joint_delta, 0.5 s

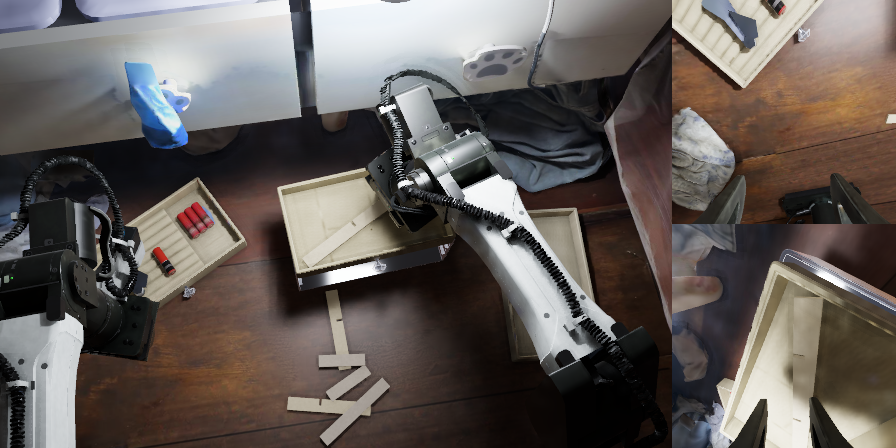R joints 18 119 110 -61 -5 79, 455 -91 153, 30 19 -94, -82 -46 -35, 31. L joints 3 98 92 -84 0 18, 306 265 180, -1 0 -100, -26 -97 0, 60. Camera 143 26 967, 32 -5 -95, -14 -99 0

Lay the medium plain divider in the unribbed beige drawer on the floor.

R569452565336529554501 L500500500500500500501
